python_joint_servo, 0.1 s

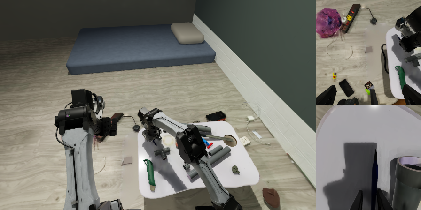R joints 37 144 124 -67 1 7, 398 74 17, 6 3 -100, 51 -86 0, 23. L joints 13 76 98 -84 7 12, 274 272 313, 48 -1 -88, -1 -100 1, 95. Camera -103 72 847, 69 -4 -72, -4 -100 2
right.servo_j([0.653, 2.506, 2.172, -1.170, 0.013, 0.116])
right.gripper.move(0.023)
left.servo_j([0.225, 1.326, 1.706, -1.461, 0.124, 0.201])
left.gripper.move(0.095)

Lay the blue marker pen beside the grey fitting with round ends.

right.servo_j([0.649, 2.500, 2.152, -1.162, 0.014, 0.121])
right.gripper.move(0.022)
